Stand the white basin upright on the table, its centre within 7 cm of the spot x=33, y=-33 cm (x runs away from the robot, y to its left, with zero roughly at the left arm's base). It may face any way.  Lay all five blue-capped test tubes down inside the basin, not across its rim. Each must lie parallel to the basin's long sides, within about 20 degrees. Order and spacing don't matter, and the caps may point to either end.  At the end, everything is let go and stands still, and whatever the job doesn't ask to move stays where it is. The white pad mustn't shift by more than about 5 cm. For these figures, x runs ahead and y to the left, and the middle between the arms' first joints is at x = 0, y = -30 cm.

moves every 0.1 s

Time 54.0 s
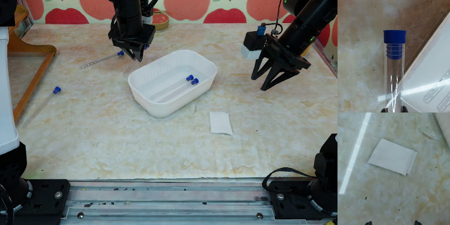C547 R551597360455588486470501596038 L478600391504598520594503465012

L544485502503532496490
L544485501503531496490
L544490500503531497490
L544496499503532497490
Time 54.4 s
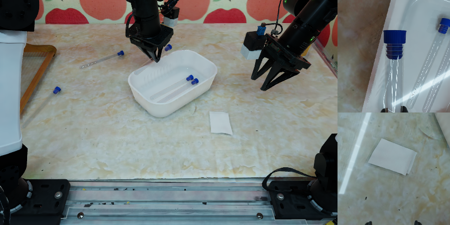C547 R551597360455588486470501596038 L490601391510598518580503440012

L534510500502526497490
L525521501503519497490
L518526504503514496490
L514519505504510496490
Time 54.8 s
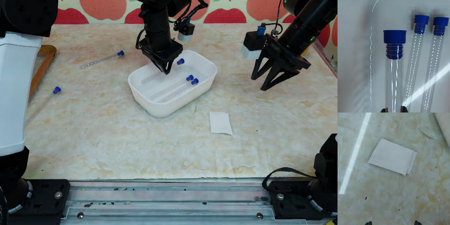C547 R551597360455588486470501596038 L496611389511598514569503427012

L513516507504507495490
L512513508505505494490
L510512507504504494490
L510511507504503495490
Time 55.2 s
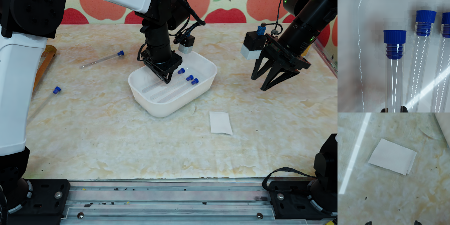C547 R551597360455588486470501596038 L496619389512598514567503425012

L510508507504503495490
L511504507504503495490
L510499506503503495490
L510497506503503496490
